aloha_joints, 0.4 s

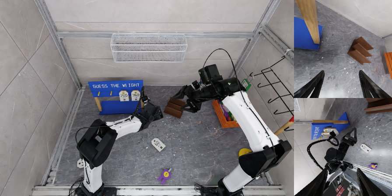R joints 20 95 107 -71 -33 54, 330 -89 318, 23 67 -70, -32 -63 -71, 64. L joints -39 109 69 -5 -13 -48, 418 14 103, 69 -28 -67, 6 -90 44, 77. Camera -121 65 891, 64 -1 -77, -1 -100 1
[-0.680, 1.899, 1.207, -0.083, -0.225, -0.832, 0.84, 0.349, 1.653, 1.871, -1.234, -0.579, 0.940, 0.69]

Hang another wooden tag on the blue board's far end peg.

[-0.754, 1.983, 1.434, -0.601, -0.093, -1.156, 0.84, 0.349, 1.653, 1.871, -1.234, -0.579, 0.940, 0.70]
